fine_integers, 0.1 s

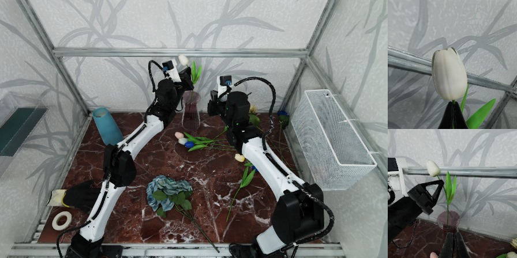R 483 -136 375, 94 33 -10, 32 -94 -8, 0. L 637 -38 373, 90 -37 24, -44 -79 43, 2. Camera -115 -63 885, 64 0 -77, 0 -100 0
48312,-13633,37486,-21287,-2748,-18981,0,63708,-3829,37268,16141,505,18776,229

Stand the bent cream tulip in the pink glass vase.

48290,-13642,37498,-21289,-2747,-18981,0,64589,-4403,31398,18444,-105,17064,0
